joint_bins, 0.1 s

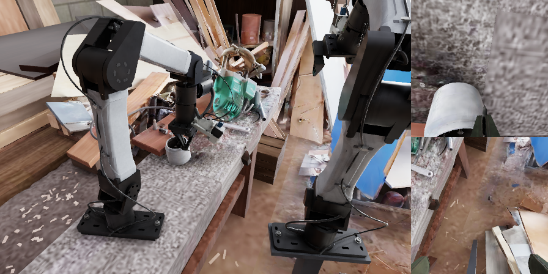R joints -12 76 99 -85 -6 -11, 270 -269 316, 48 0 -88, 1 -100 1, 92. L joints -27 95 66 -67 0 76, 237 112 82, -8 4 -100, -97 21 8, 5. Camera -402 -12 545, 83 8 -55, 10 -99 0

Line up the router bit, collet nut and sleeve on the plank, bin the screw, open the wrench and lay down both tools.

128 128 128 128 128 128 255 133 130 129 128 128 134 0
